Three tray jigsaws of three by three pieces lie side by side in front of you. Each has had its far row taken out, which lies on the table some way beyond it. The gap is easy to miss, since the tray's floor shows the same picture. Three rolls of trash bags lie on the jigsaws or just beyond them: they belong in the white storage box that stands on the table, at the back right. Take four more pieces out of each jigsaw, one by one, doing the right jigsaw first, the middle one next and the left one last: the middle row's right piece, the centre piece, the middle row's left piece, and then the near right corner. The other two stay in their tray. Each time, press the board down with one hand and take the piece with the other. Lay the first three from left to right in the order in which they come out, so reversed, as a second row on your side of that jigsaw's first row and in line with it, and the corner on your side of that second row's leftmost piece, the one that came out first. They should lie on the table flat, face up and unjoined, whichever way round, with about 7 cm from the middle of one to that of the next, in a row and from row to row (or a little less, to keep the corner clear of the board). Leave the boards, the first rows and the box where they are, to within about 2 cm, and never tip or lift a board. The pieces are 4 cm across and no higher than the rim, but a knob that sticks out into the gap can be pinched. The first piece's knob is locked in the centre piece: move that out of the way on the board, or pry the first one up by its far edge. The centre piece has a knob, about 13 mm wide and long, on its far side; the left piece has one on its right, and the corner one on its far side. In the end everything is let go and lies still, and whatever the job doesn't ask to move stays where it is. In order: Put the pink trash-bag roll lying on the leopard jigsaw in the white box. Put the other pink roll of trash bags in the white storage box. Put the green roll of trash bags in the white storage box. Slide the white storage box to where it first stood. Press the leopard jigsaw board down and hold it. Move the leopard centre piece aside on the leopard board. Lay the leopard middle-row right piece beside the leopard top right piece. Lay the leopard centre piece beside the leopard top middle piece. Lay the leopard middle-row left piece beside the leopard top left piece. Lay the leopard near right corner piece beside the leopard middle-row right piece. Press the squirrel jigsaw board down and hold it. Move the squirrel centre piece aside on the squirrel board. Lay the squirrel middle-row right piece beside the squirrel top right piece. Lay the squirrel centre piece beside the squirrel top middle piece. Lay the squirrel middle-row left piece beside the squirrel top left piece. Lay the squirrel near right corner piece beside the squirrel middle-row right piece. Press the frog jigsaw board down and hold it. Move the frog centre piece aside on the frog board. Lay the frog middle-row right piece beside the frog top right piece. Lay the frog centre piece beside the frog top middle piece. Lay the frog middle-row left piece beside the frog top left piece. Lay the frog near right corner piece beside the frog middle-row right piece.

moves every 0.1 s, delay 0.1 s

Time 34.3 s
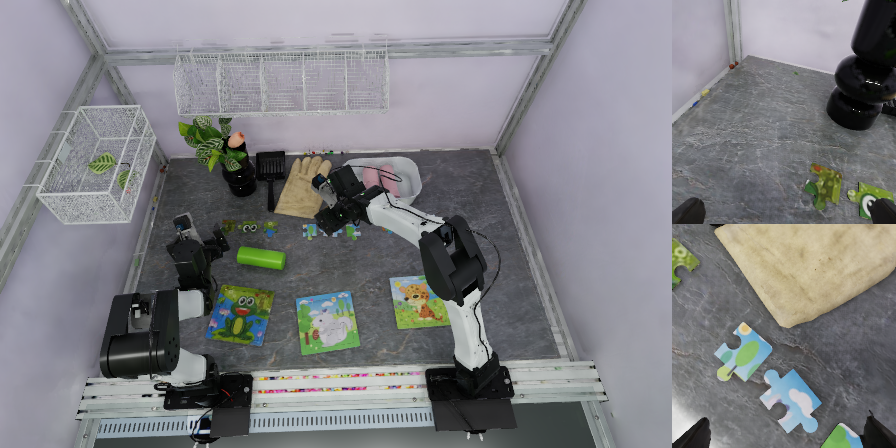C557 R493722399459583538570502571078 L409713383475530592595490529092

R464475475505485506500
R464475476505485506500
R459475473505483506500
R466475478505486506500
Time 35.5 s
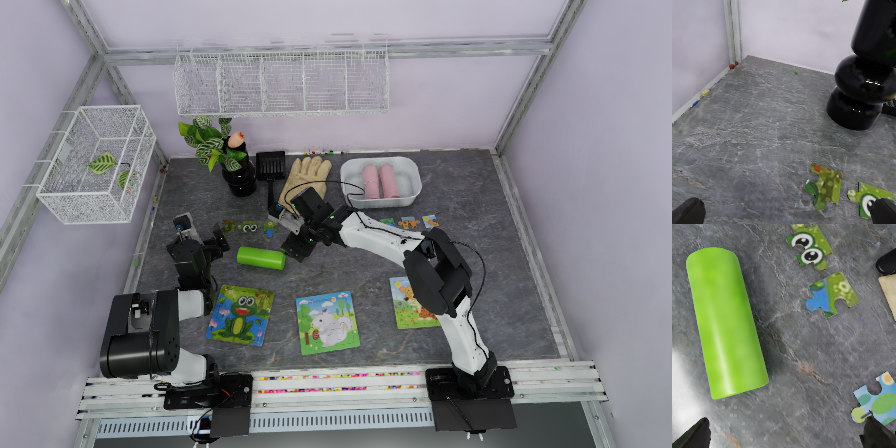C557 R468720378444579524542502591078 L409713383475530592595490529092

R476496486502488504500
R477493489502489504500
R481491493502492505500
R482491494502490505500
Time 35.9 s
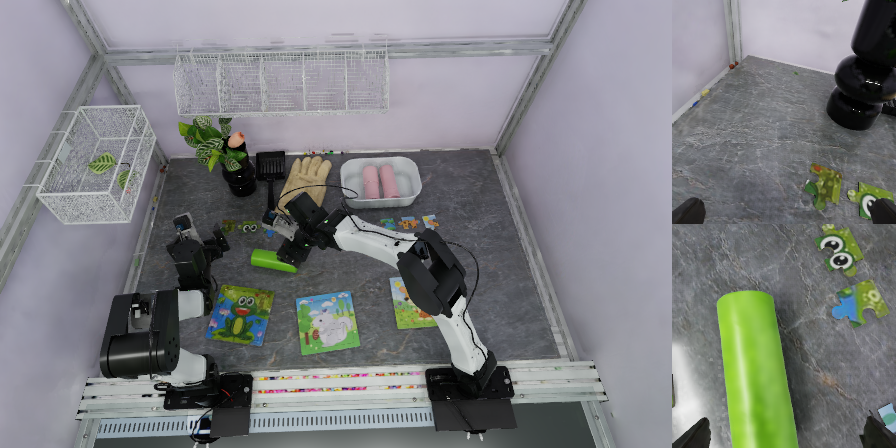C557 R465722375443579521535501593078 L409713383475530592595490529092

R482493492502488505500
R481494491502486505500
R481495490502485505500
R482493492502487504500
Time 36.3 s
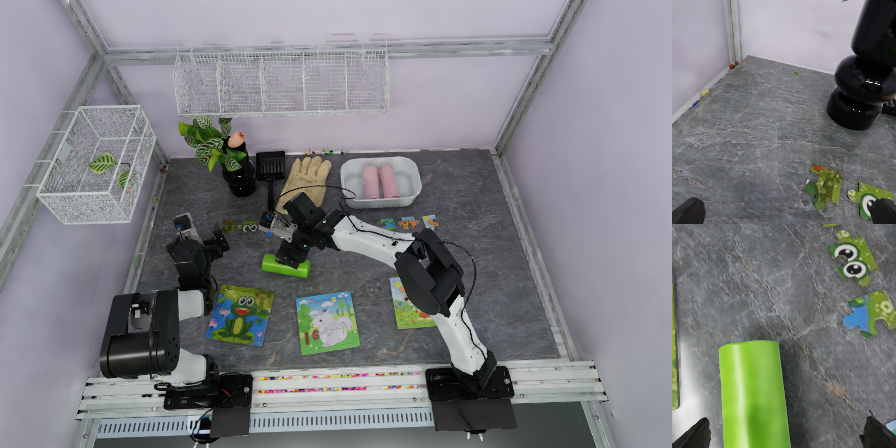C557 R463723374441579517529501596078 L409713383475530592595490529092

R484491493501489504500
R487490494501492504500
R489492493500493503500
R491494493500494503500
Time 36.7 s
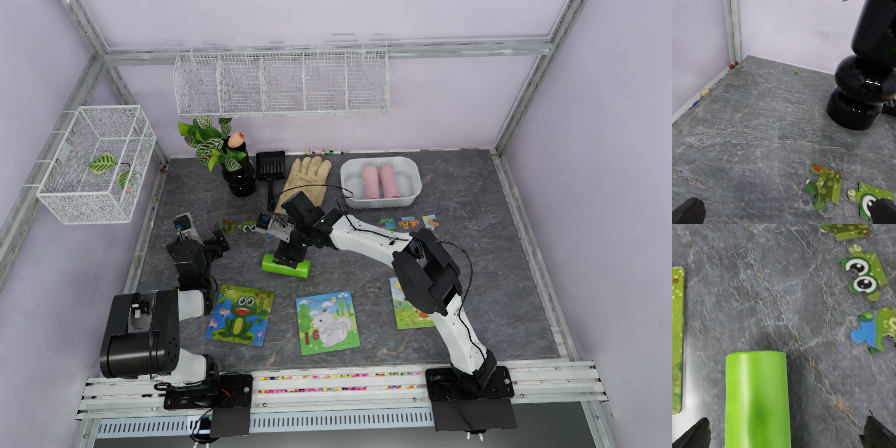C557 R461722374439578515524500597078 L409713383475530592595490529092

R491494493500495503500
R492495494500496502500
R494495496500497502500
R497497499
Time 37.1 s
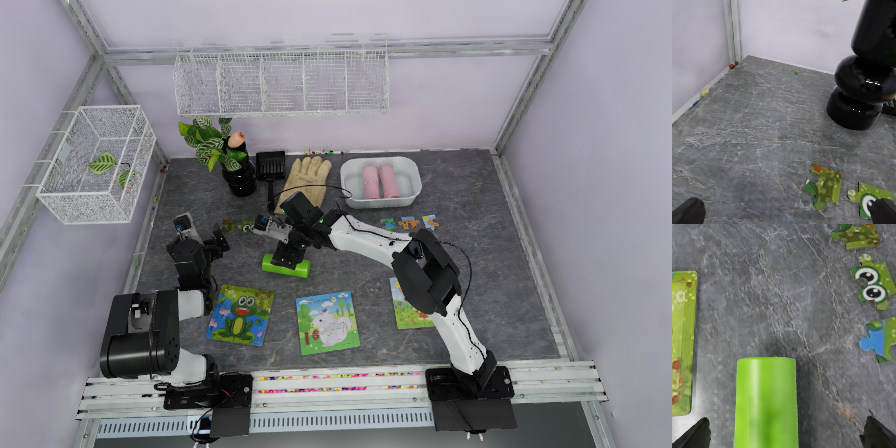C557 R459721372437576512520501598078 L409713383475530592595490529092

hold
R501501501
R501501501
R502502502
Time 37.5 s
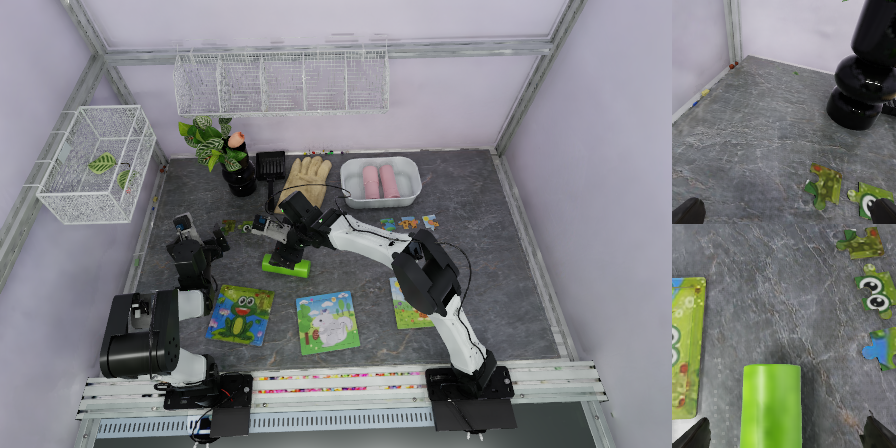C557 R458721371436576511518501598078 L409713383475530592595490529092

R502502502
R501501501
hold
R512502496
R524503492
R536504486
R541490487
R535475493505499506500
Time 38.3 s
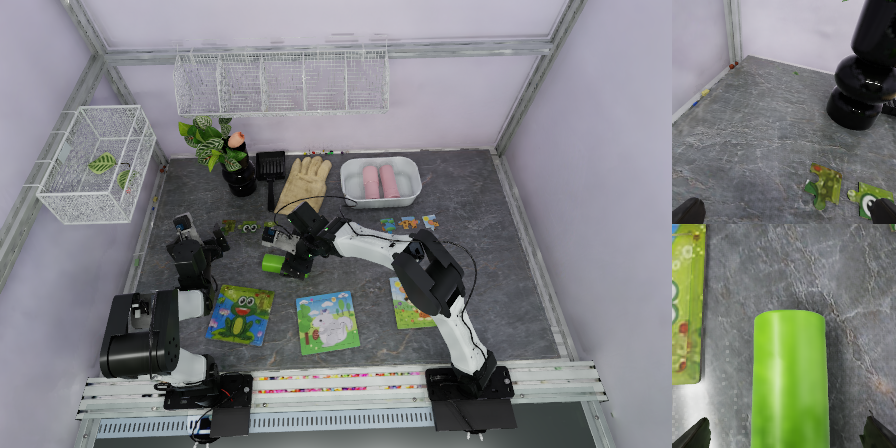C557 R467730366441580507519505598078 L409713383475530592595490529092

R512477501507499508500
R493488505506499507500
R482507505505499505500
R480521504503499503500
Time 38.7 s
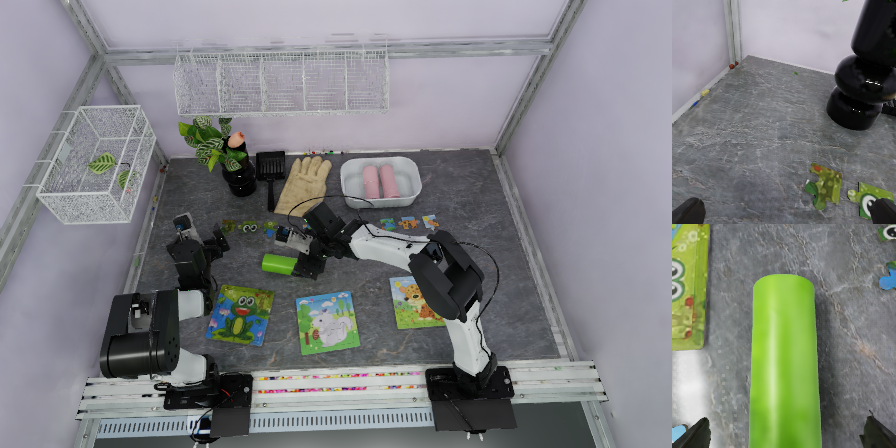C557 R472726367438578510519502598078 L409713383475530592595490529092

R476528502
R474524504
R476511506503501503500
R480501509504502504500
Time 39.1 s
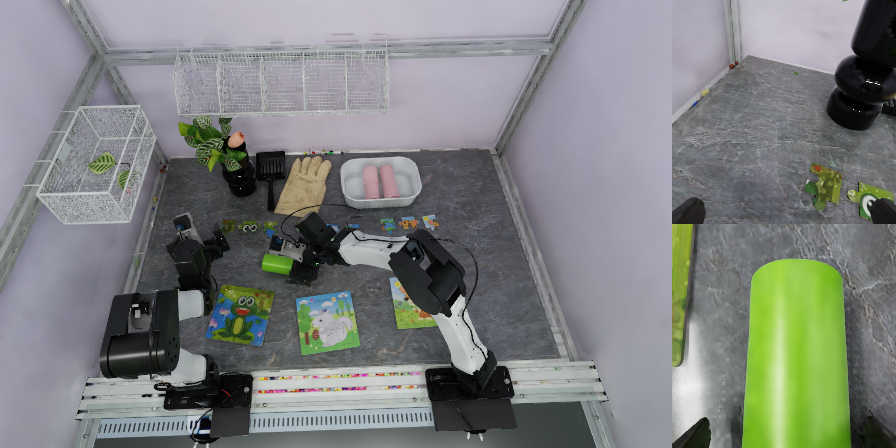C557 R467738366438578507516504599078 L409713383475530592595490529092

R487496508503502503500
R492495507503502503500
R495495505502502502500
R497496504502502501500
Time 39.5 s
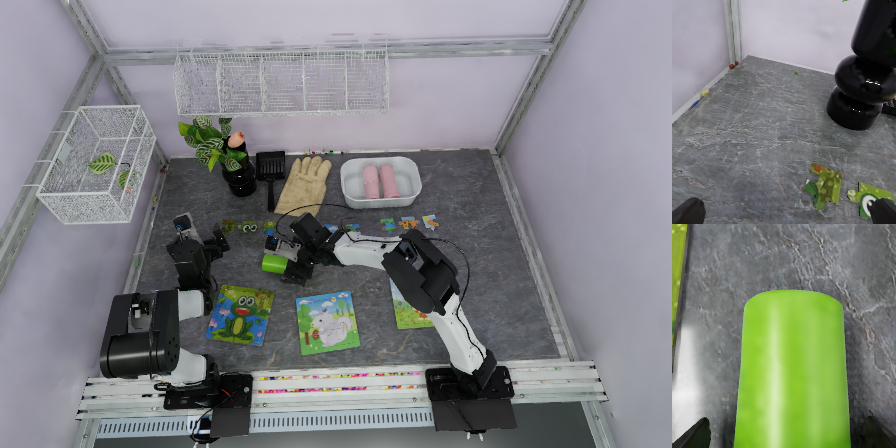C557 R464738367437577509516502599078 L409713383475530592595490529092

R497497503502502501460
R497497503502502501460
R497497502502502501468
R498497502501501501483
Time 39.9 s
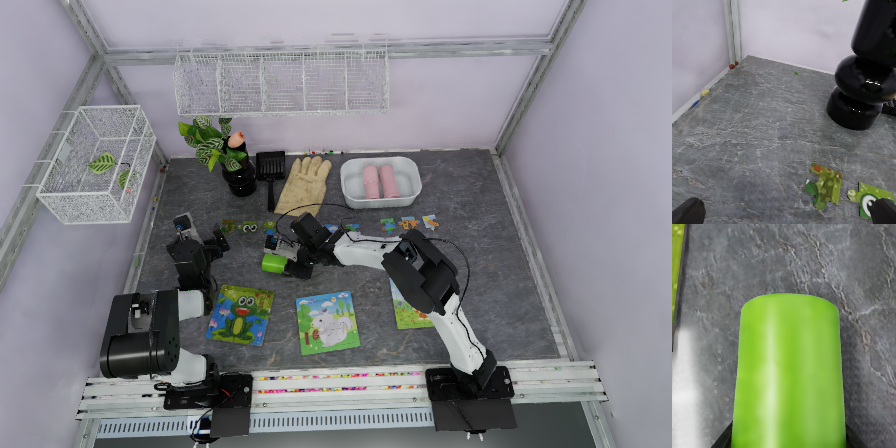C557 R463738368437577510517502598045 L409713383475530592595490529092

R498497501501501501485
R499498501501500501485
R499498501501500501485
R499492500
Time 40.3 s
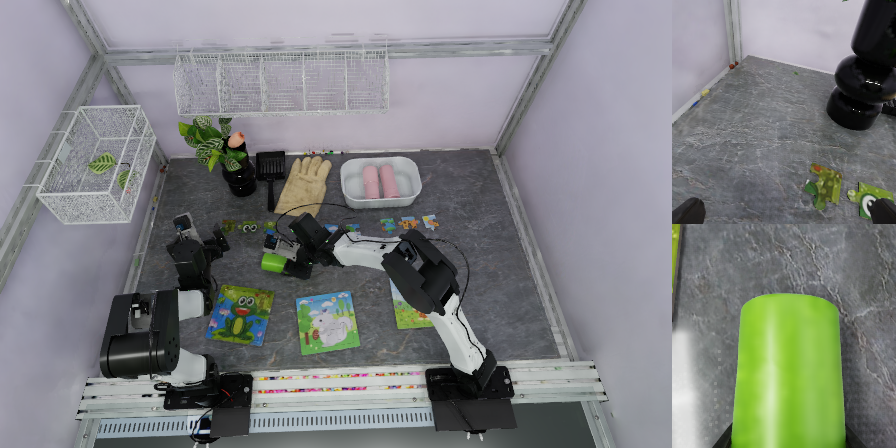C557 R463738368436576511518501598044 L409713383475530592595490529092

R500487499
R500471499
R500455499
R499437500
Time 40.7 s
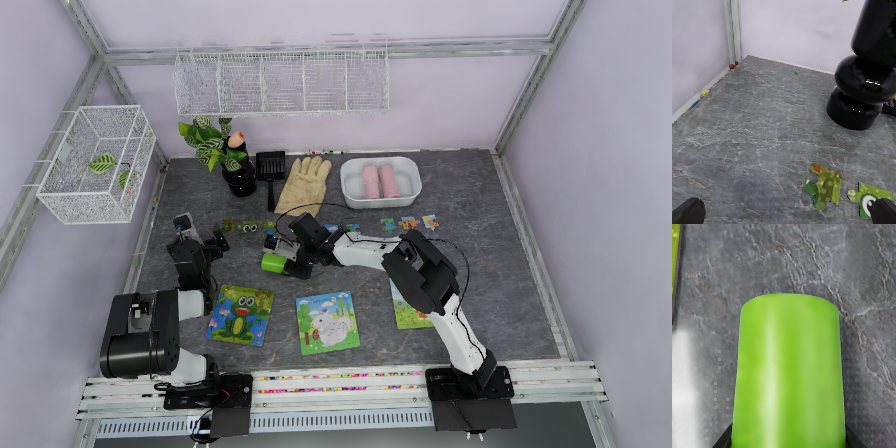C557 R463737368437577510518502598044 L409713383475530592595490529092

R498423500
R499434499502500502490
R502455497
R506477495
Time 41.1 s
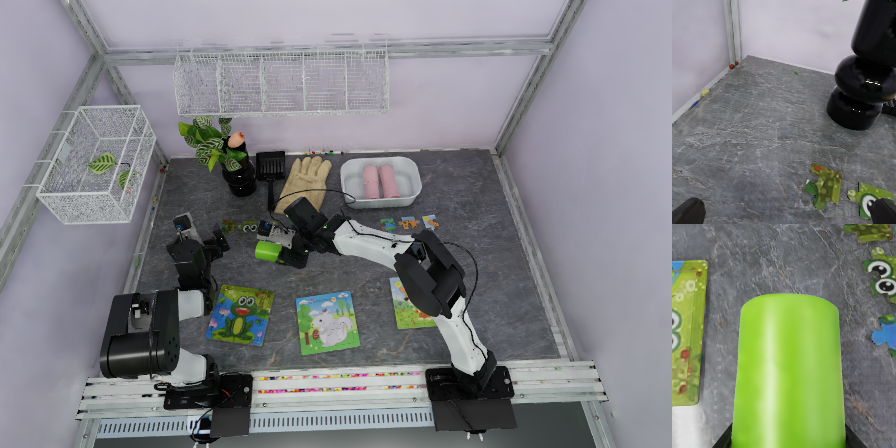C557 R461722369435575512518500598044 L409713383475530592595490529092

R507489494
R505488496
R503486497
R502485498
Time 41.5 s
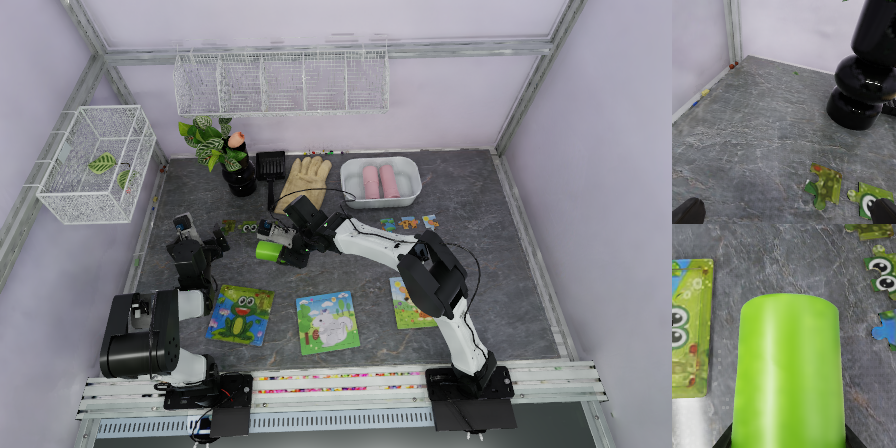C557 R462722368438577510519502598044 L409713383475530592595490529092

R500484500
R499486501502499503490
R498491501
R498497501
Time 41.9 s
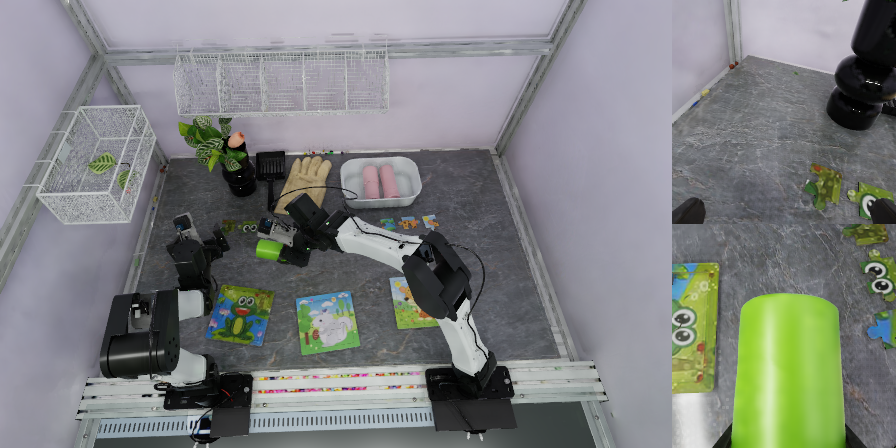C557 R463718368437577511519501598044 L409713383475530592595490529092

R498501501
R498501501
hold
hold
R498501501
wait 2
R500502500
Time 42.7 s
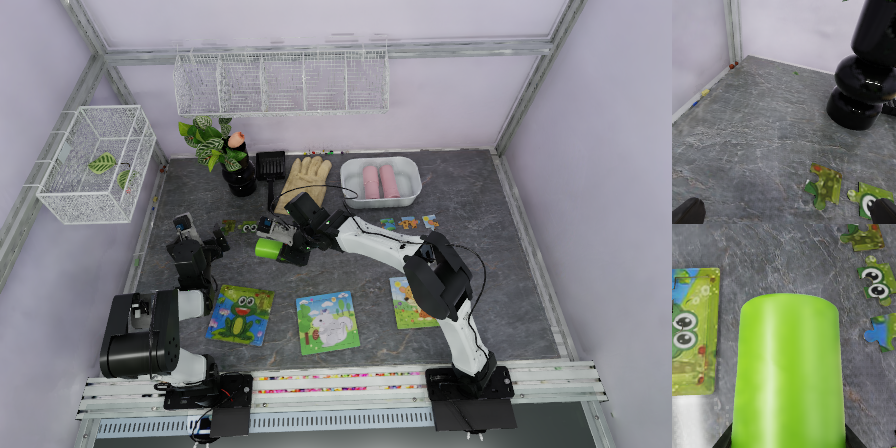C557 R463717368436576511518501598044 L409713383475530592595490529092

R500503500
R501503500
R501503500
R501503500
R501503499
R501503499
R507496505499508499490
R513488511499516499490
R523487521499520499490
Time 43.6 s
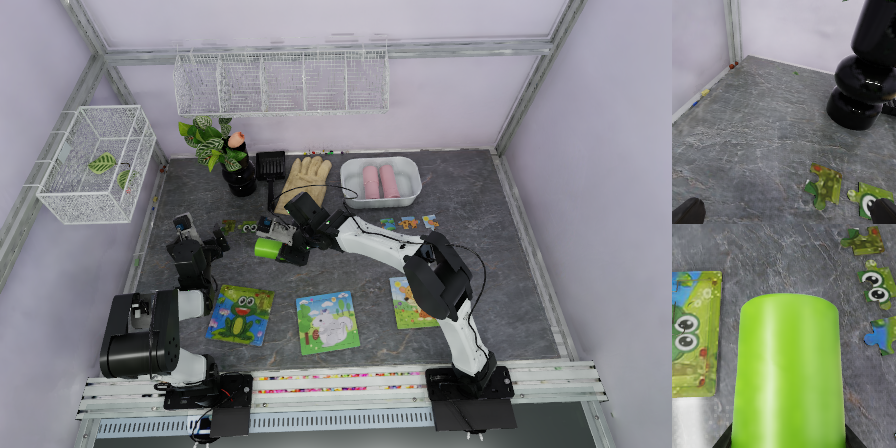C557 R463717368436576512521501598044 L409713383475530592595490529092

R533485528500521499490
R541486534501521499490
R536490530501518499490
R535494529501517499490
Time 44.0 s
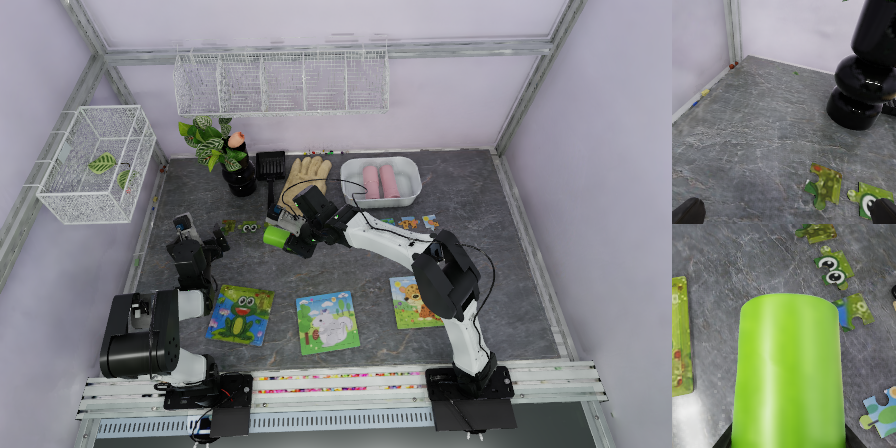C557 R469714376439576521535502594044 L409713383475530592595490529092

R535497527501517499490
R539497529501518499490
R533495525501515500490
R534492528502516500490
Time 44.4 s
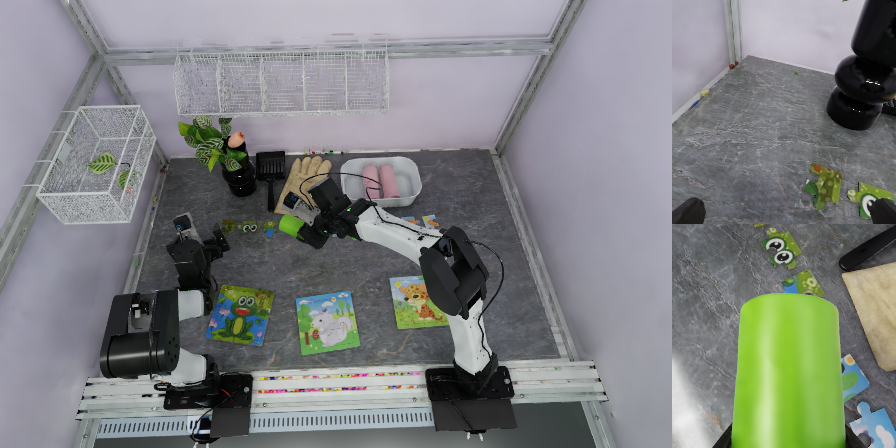C557 R478715384443577529547502588044 L409713383475530592595490529092

R535492529502516500490
R538493530502518500490
R533494525502516499490
R534494525502516499490
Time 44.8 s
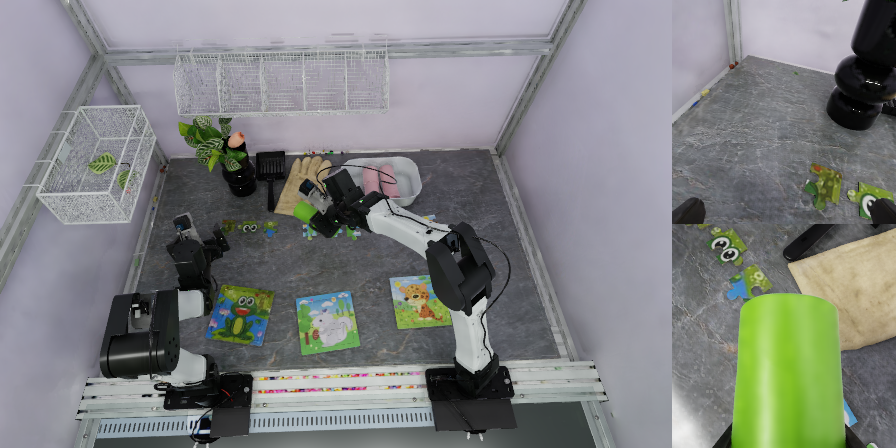C557 R488714394448577537560502580044 L409713383475530592595490529092

R535493526502516499490
R539493530502518500490
R534493526502516500490
R534492528502516500490
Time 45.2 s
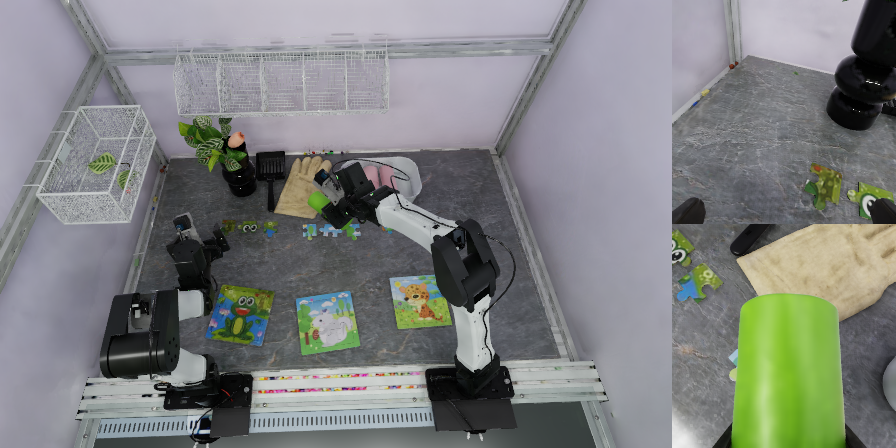C557 R496715400452577543568502573044 L409713383475530592595490529092

R533492528502517500490
R537492533502518500490
R531493528502516499490
R533497530501516499490
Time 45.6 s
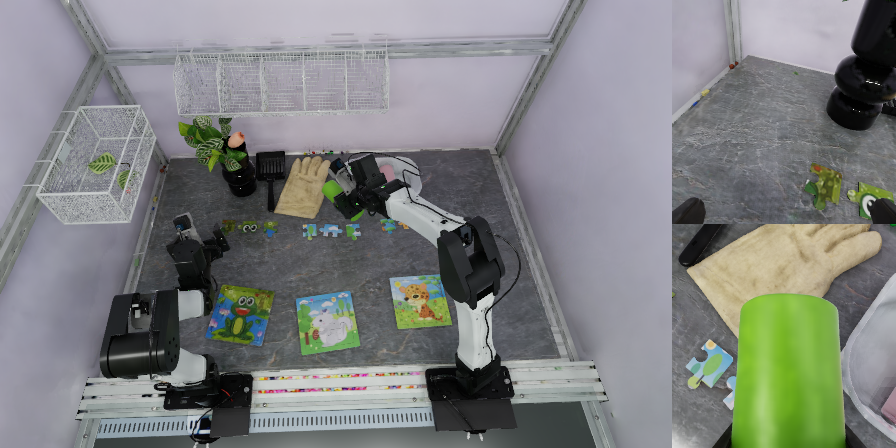C557 R506711410458575551578501562044 L409713383475530592595490529092

R535504529499517498490
R538508532498518498490
R534512525497516497490
R536513524497517497490
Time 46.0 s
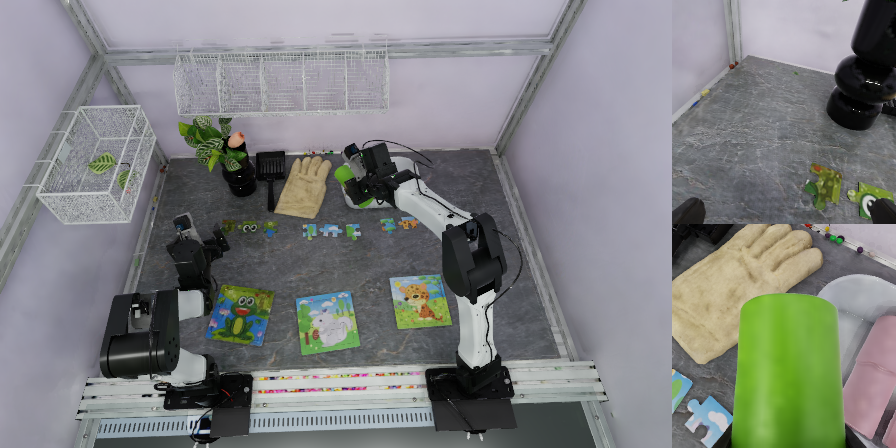C557 R514709419464574557585501552044 L409713383475530592595490529092

R537512525497517497490
R539510529497518497490
R535510524498516497490
R537511524497519497490
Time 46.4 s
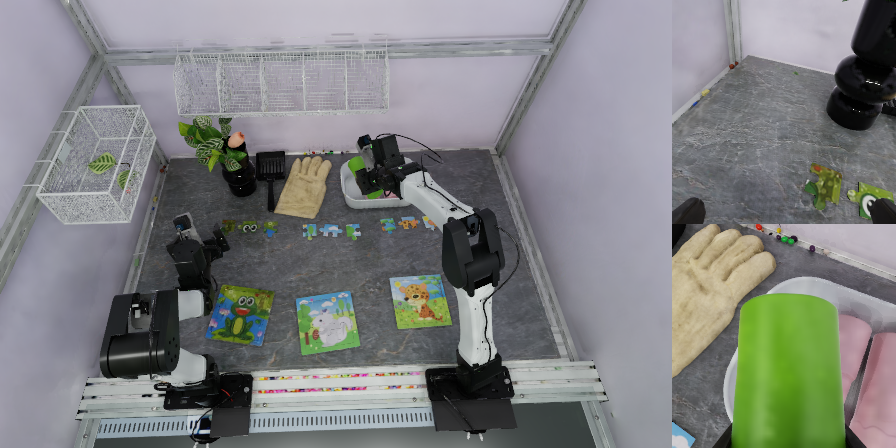C557 R521710426470574560590502543044 L409713383475530592595490529092

R538513524497521497490
R534512523497520497490
R532523520497523497490
R530533517496526497490
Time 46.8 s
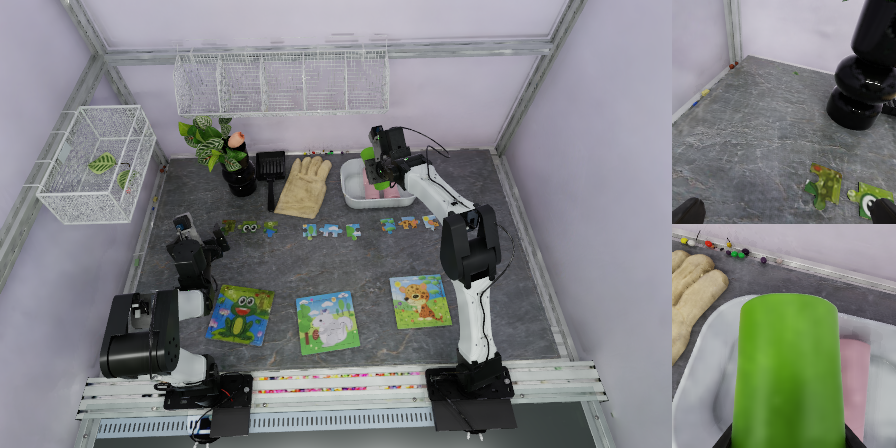C557 R529710434480574564596502529044 L409713383475530592595490529092

R522531511496521497490
R517534507497515497490
R513530504498510497490
R511527505500508498490
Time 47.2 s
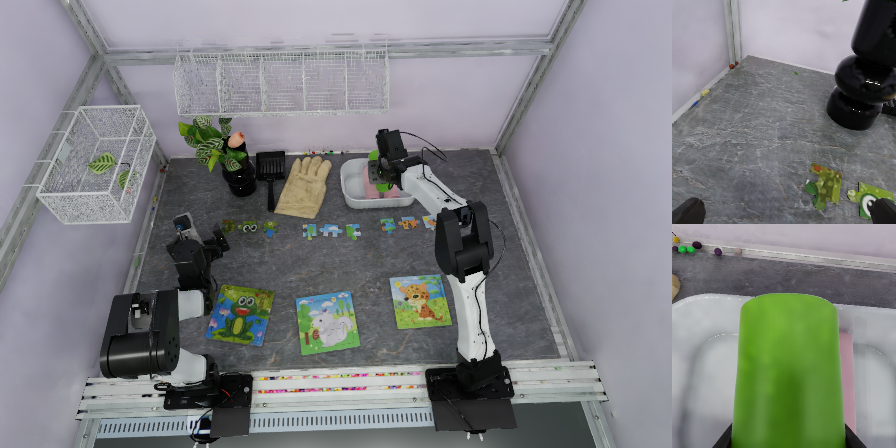C557 R533718437489576564599501515044 L409713383475530592595490529092

R509530505500506498490
R510532503499506497490
R510529501498505497490
R510525501498505497490
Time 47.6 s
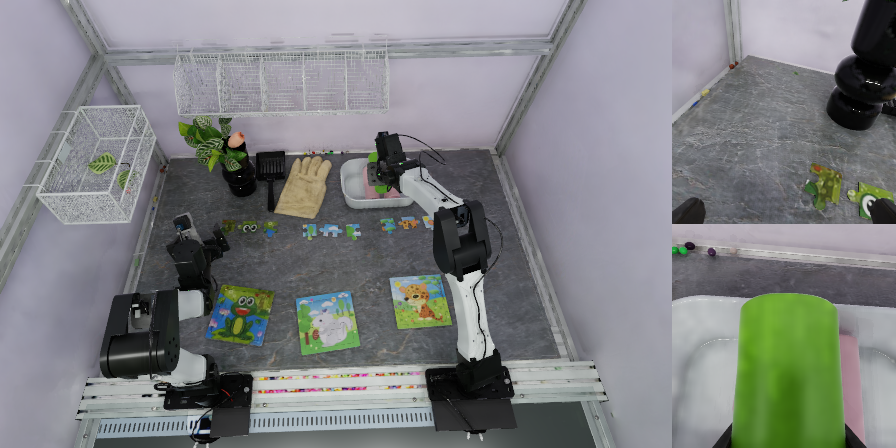C557 R532721439490575565599502513044 L409713383475530592595490529092

R510523501499505497490
R511524501499505497490
R511527500498505497490
R511529500498505497490
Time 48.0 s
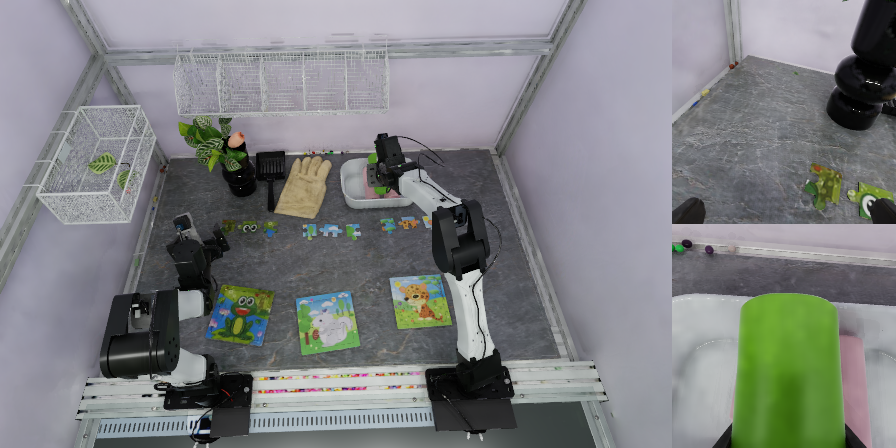C557 R532723440489575566599502513044 L409713383475530592595490529092

R511526499498505497490
R512523499498505497490
R512519499498505497490
R511517499498505497490
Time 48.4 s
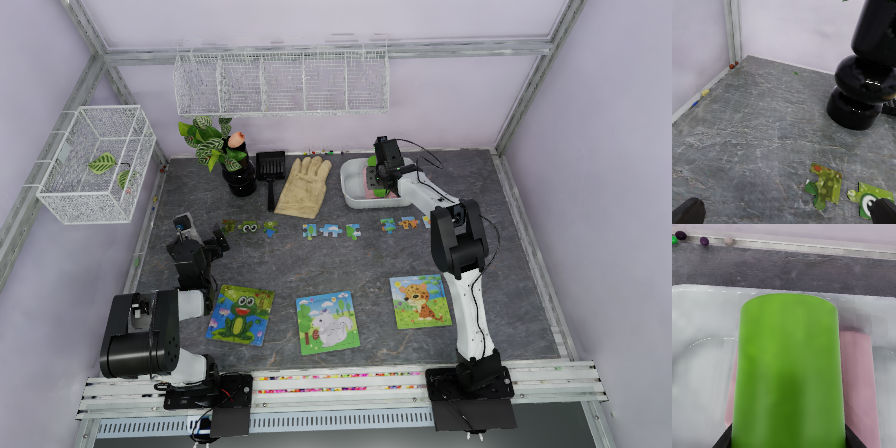C557 R532726440490575566599502513044 L409713383475530592595490529092

R511518499498505497490
R512518499498505497490
R511517498498505497490
R509514497497504497490
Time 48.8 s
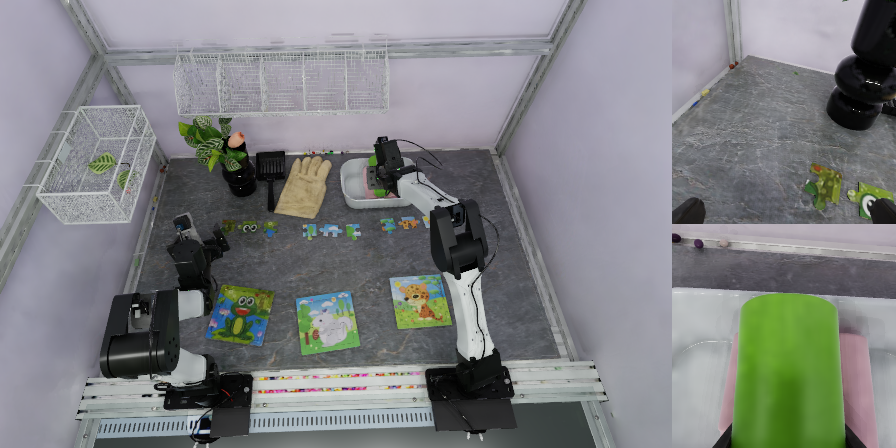C557 R533727440491574567599501511044 L409713383475530592595490529092

R505512496497502498490
R502510495497501498490
R500509495497500499490
R499508495497499499490
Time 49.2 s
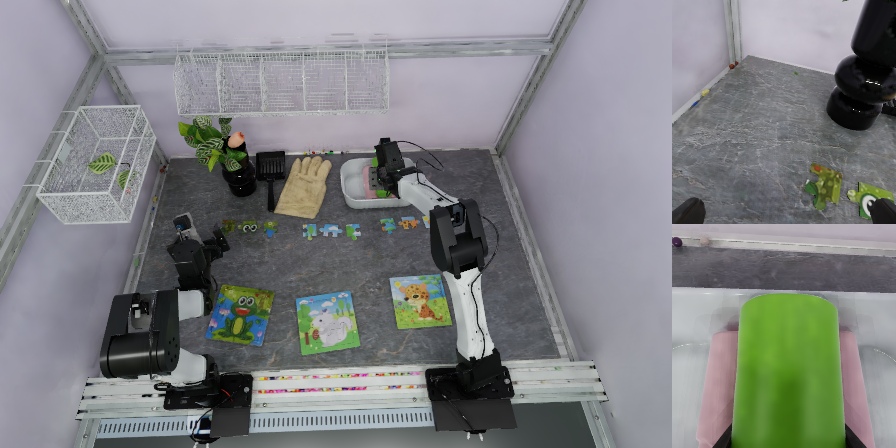C557 R535728441495574567600500508044 L409713383475530592595490529092

R499507495497499500490
R499507495497499500490
R498506495497499500490
R499506496497499500490
R499506496497499500490
R500506496
R499505496
R500505496
R500505496
R500505497
R500504497
R500504497
R500503498
R500503499
R500503499499500500514 L508500500500502500500
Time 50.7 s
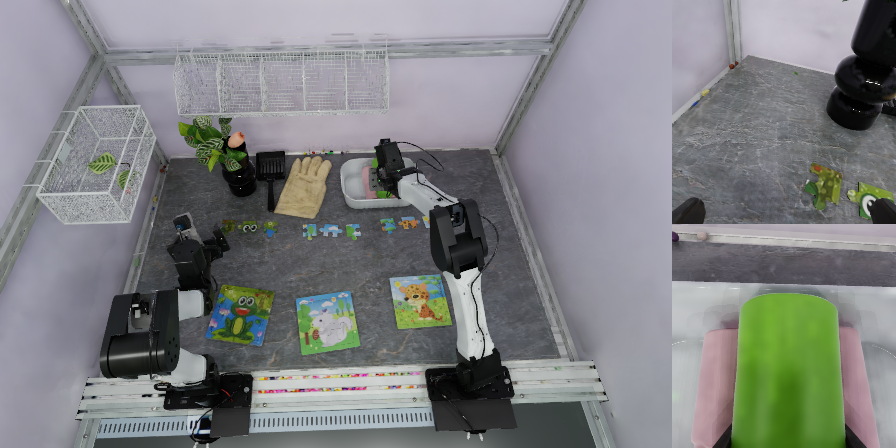C557 R535729440495575566600500508044 L409713383475530592595490529092

R500503499499500500514 L516500500499504501500
R499497499499500500511 L529500500499506502460
R500492499 L539500499498508503460
R500487499 L542500498498508503460
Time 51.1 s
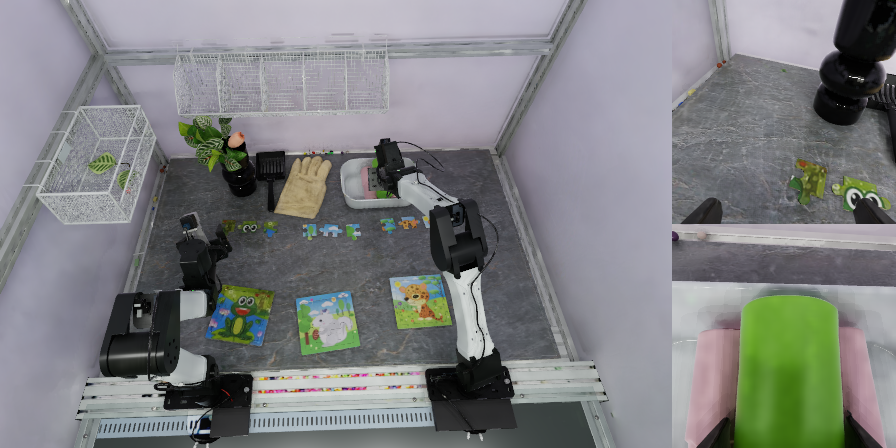C557 R535729440495575566600500508057 L415713384480530593597491524063

R500487500 L527500497498505503460
R500479501 L525500496498504503460
R500471502 L529500496498505504476
R500463504504500500500 L537499495499507504494
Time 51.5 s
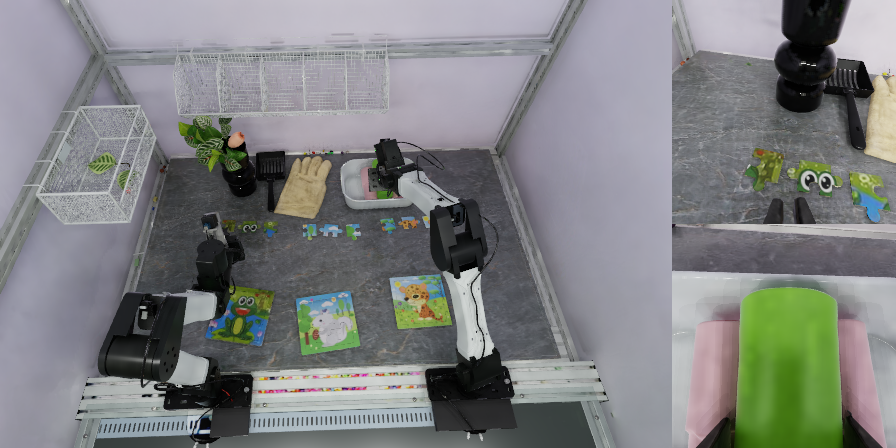C557 R536729438496579562600499508057 L427713384488531594599493515003

R499463507506500501500 L527498497499505503500
R499458506507500501500 L524497497499505504500
R499453505509501502500 L528496497499505504500
R499447503509501503500 L537494497499507504500
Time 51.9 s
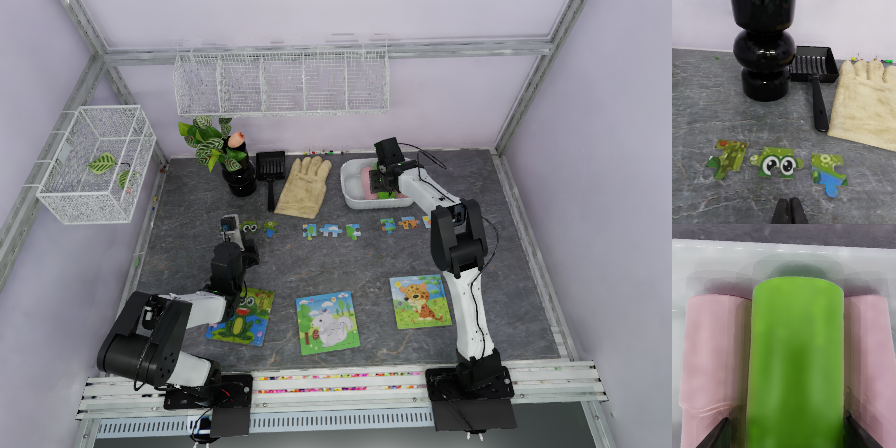C557 R537729435498583556600497508057 L438715382496534594600496506000

R502447491507501503475 L542493496500509504500
R504446479506500503475 L539494495500508504500
R505445474506501504486 L537496494499508504500
R504446472506501504500 L538497494499508505500
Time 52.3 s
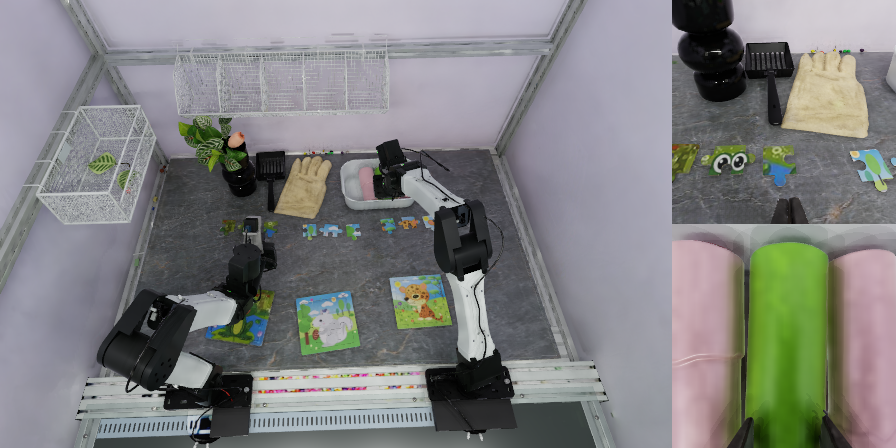C557 R539729427499588548600497509033 L453714380507534594600499493000

R503447475507501504500 L538498493498508505500
R503452474506501504500 L537500493498508505500
R503458470504501503500 L536503491497508506500
R503463468502501503500 L536505489497508506500
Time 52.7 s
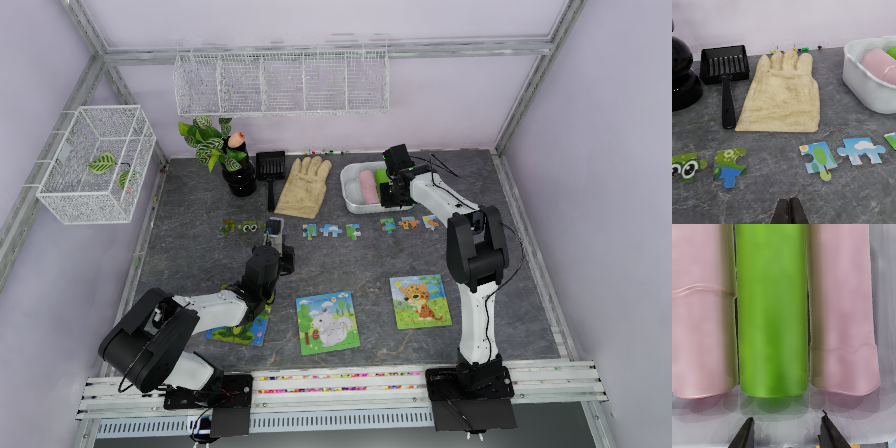C557 R543724415499590543600497508032 L467712378517535592598501481000

R503465468502501503500 L535504489497508506500
R502464470503501503500 L535504488497508506500
R502460473505501504500 L535504488497509506500
R501458476507501504500 L535504487497509506500
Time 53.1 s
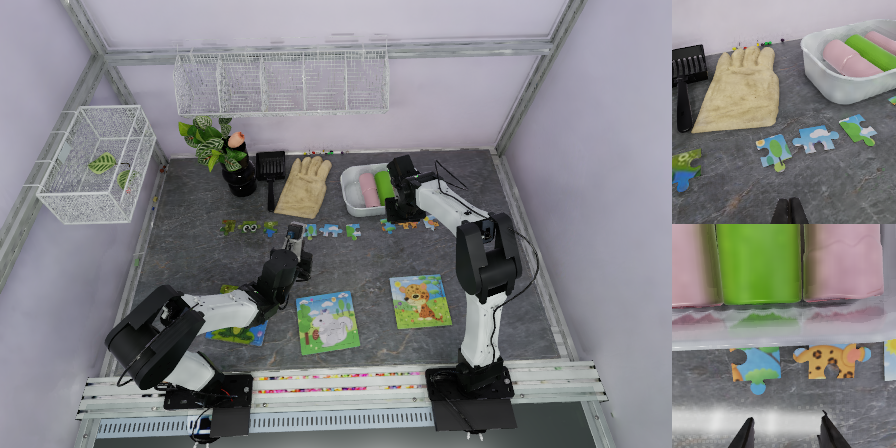C557 R546725399500596529600497508032 L480712373527537589595504470000

R502460475507501504500 L535505486497509506500
R502464474506501504500 L535504484497509506500
R502467475506500504500 L533504484498509506500
R502472475505500504500 L533505483498509506500
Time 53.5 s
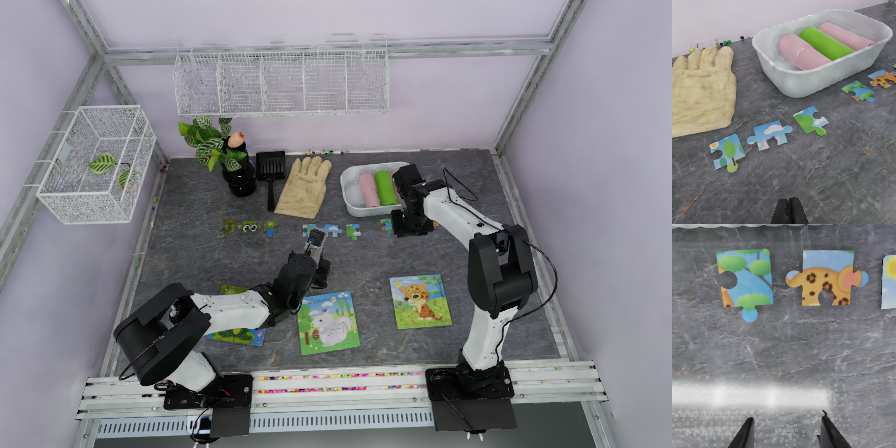C557 R549723385500598521600498508032 L493712368536540584591506458000

R502476475505500504500 L533505483498509506500
R502479476505501504500 L533505483498509506500
R501483476505501504500 L532504482498509506500
R501486476506501504500 L531504480498509506500
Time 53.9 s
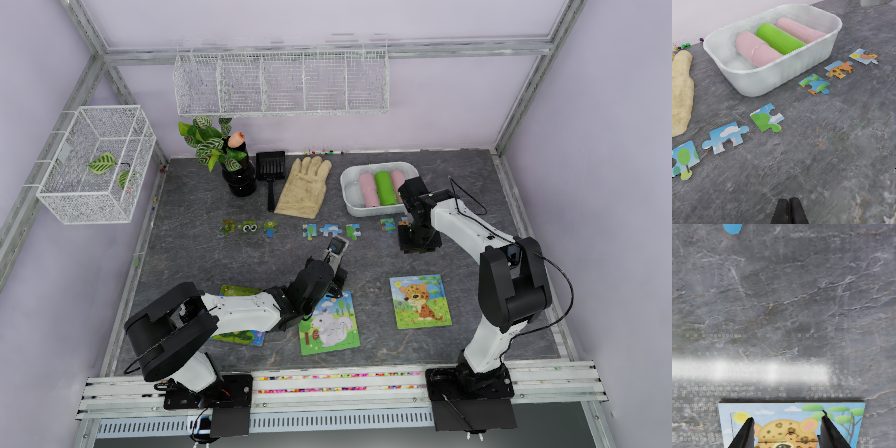C557 R552724371501599511600499508032 L505712362544543579585508448000

R501489476506500503500 L532504479498509506500
R501493478506500503500 L533505476497510507500
R501496482506500504500 L534505475497511507500
R500498488507501504500 L531506476497510507500
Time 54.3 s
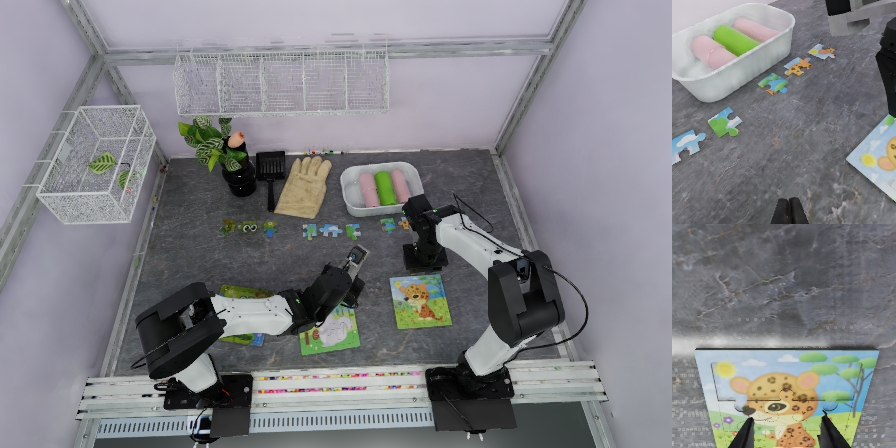C557 R555727357501600501600499508032 L516712355551546573578510439000

R498499498510501504500 L530510474497511507500
R496500506512501504500 L530513471497511507500
R494500512514500505500 L530514471498511506500
R492498519515500505500 L530517471498511506500
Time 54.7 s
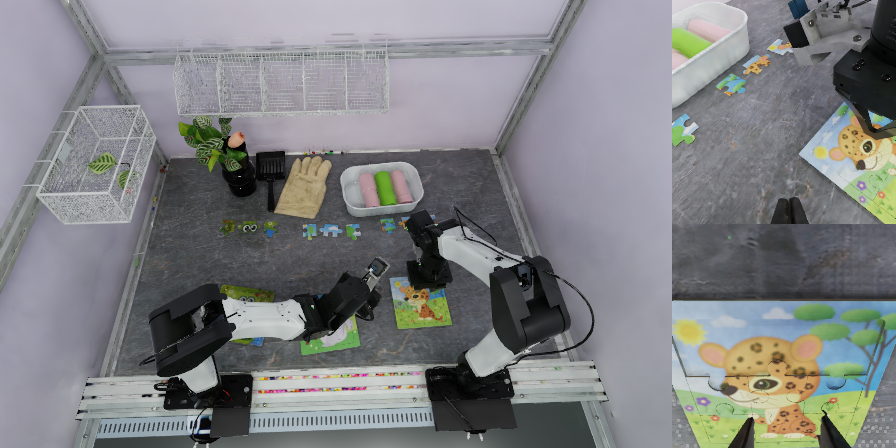C557 R557733348502600493600498508032 L526713346557549566570512430000

R491496524516500505500 L529520471498511505500
R490496527517500505500 L529522470498511505500
R491494526516500504500 L521516479498508504500
R492493524515500504500 L520516481498508503500
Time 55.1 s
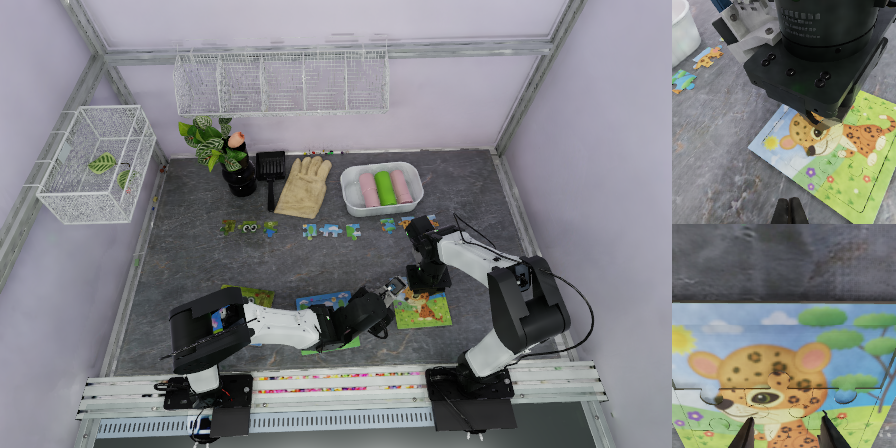C557 R557736347501600495600500507032 L536720336562554557560513421000

R492492525514500504500 L520515482499507502500
R492492523514500503500 L520519481499507502500
R493492523513500503500 L518518482499507502500
R493492522513500503500 L516514486499505500500
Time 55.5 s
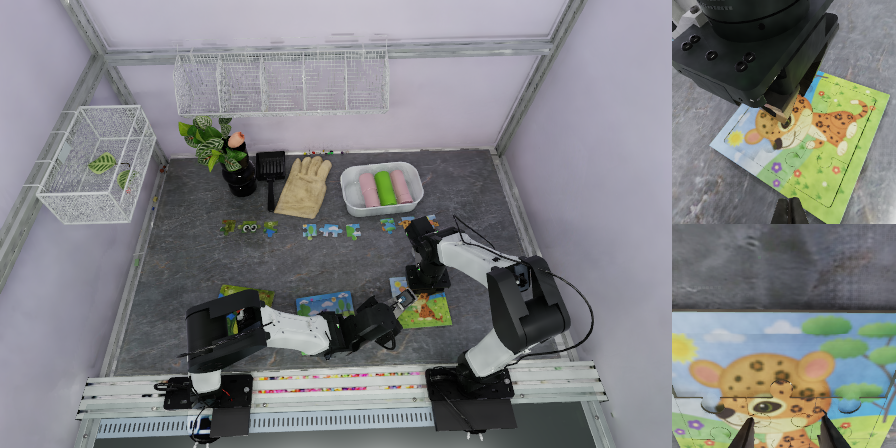C557 R557737348500600496600500508032 L540725332563557553556514418000

R494491522513500503500 L514509491500504499500
R494491521513500503500 L512508493500503498500
R494490521513500503500 L510508494
R494490522513500503500 L510508494
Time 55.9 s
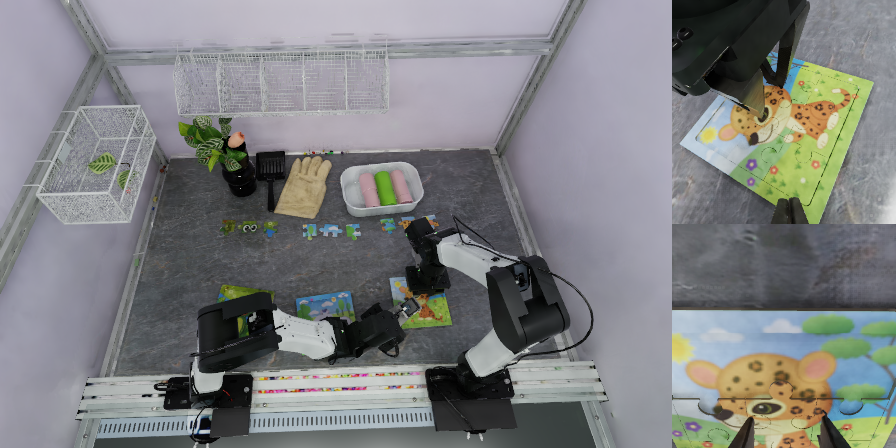C557 R557737348500600496600500508032 L542729329565558550553513416000

R494489521512500502500 L508507495500502499500
R495490517510500502500 L507508497
R496492512507500501500 L506508498
R499495508504500500500 L505508498
